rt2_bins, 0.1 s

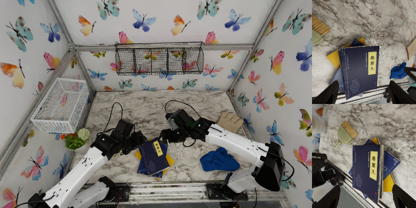R 217 11 185, 16 57 -80, 31 -80 -51, 80. L 202 149 179, 38 -41 -83, 27 -81 52, 79. Camera -122 64 878, 64 -1 -77, -2 -100 0

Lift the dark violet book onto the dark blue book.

0 130 122 130 129 129 128 38 132 134 130 129 128 129 36
